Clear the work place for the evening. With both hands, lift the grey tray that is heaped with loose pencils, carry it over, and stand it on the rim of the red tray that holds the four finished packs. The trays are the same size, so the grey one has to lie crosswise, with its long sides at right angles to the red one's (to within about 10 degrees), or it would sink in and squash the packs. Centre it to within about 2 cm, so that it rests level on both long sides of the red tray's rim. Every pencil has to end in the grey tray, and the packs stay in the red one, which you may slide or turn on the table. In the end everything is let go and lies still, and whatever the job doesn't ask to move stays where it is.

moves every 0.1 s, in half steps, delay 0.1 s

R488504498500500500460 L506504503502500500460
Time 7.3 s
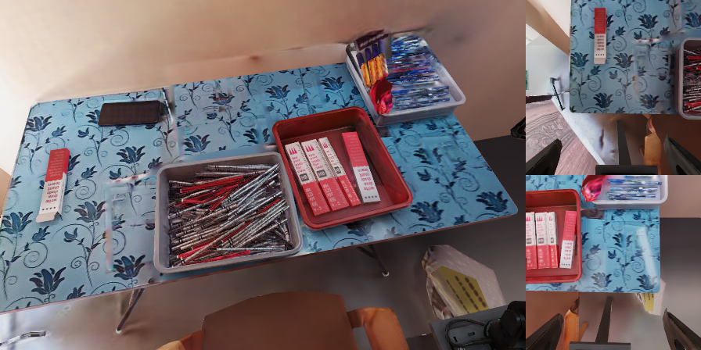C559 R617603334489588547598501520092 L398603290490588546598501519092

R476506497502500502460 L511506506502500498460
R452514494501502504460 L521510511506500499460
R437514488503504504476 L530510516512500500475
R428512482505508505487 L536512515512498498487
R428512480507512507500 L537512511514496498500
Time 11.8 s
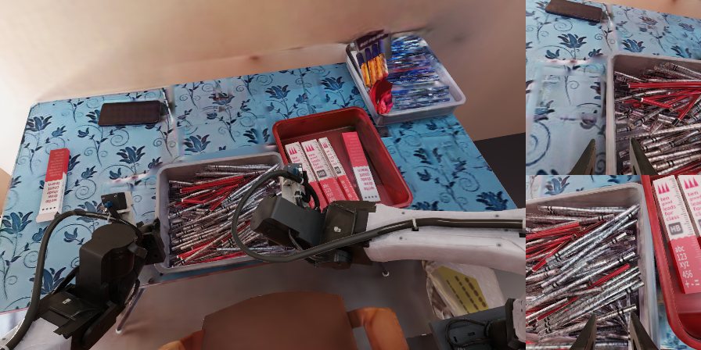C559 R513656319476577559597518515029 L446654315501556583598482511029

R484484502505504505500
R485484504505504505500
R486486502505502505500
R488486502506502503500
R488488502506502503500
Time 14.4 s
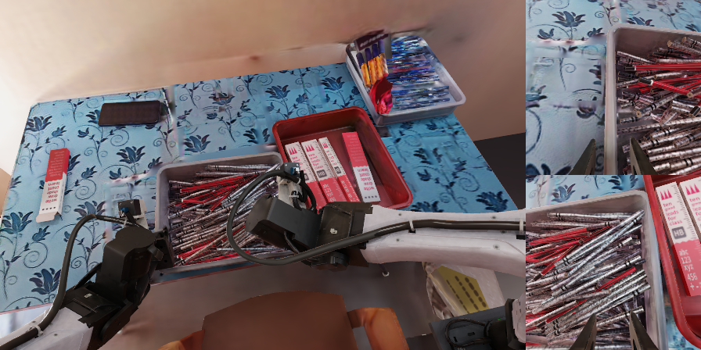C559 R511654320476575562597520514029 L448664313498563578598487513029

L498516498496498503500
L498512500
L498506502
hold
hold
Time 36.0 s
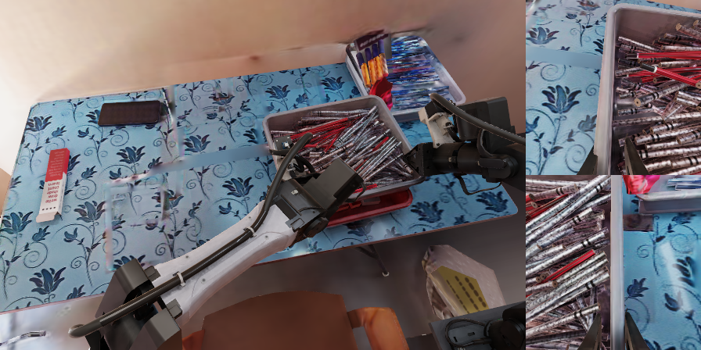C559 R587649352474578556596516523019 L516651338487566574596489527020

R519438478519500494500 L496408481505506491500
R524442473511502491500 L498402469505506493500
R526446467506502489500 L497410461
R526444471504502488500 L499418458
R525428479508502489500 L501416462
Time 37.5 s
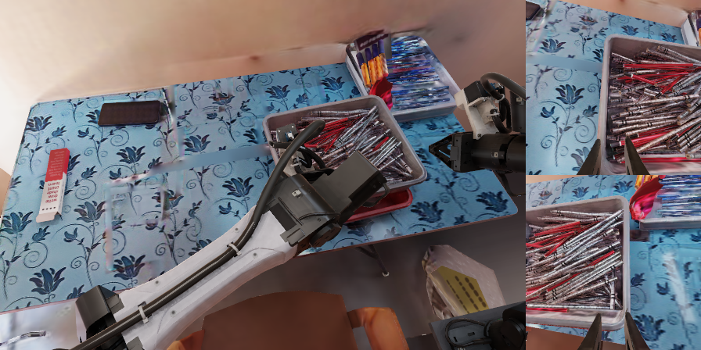C559 R588628342470573561595518526019 L518631329491565576595483526020

R518492502506502487500 L490464497
R518492502506502487500 L490464497
R518492502506502487500 L490464497
R518492502506502487500 L490464497
R518494502504502488500 L490464497
R516494504503502490500 L490464497
R510496503503502492500 L490464497
R508498503503502494500 L490464497
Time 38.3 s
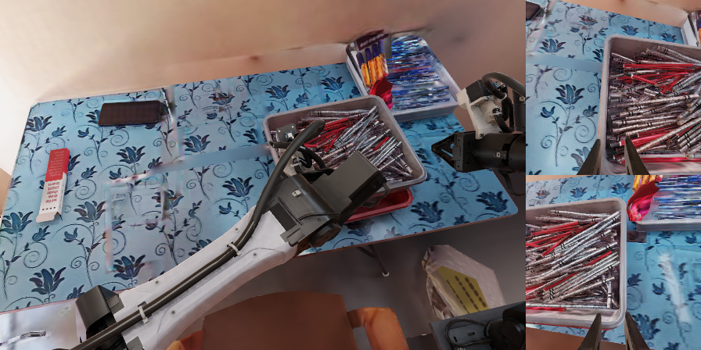C559 R590627342472573562595515526019 L518631329491565576595483526020

R508498503 L492468497
R508498501 L492472497
R506500501 L492474497
R506500503 L492476497
R506500503 L492478497
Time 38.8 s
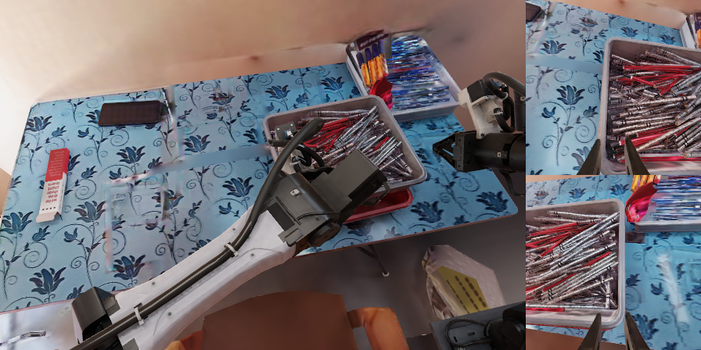C559 R590627343472573563596514526019 L518630329491564576595483526020

R506502503 L492476497
R506502503 L492478497
R506502503 L492478497
R506500503 L492478497
R506502503 L494478497
R506502503 L494478497
R504502501 L494478497
L494478499
L494478497
R504502501 L494478497
R504502501 L494478497
L494478497
L494478497
L494480499
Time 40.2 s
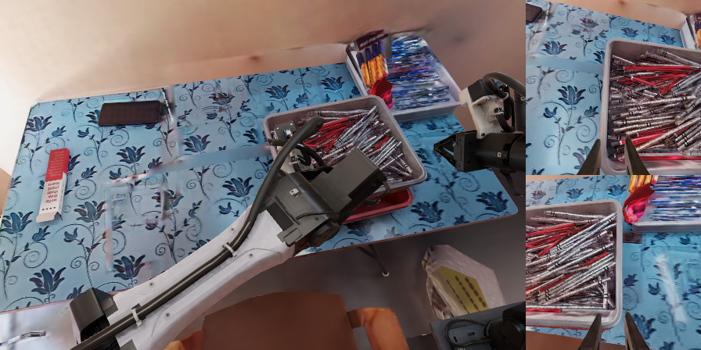C559 R591627343474573563596512525019 L517629328491564576595483526020

done
